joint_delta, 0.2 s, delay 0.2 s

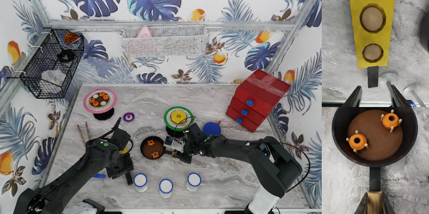R joints 39 101 52 -10 -19 -32, 276 -18 24, 18 55 -81, 96 -26 3, 20. L joints -24 69 43 -56 8 -46, 178 199 71, 7 -18 -98, 36 -91 19, 44. Camera -116 58 874, 62 -1 -78, -1 -100 1

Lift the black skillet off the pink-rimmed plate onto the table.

R496509500489492502480 L500500503500500500501
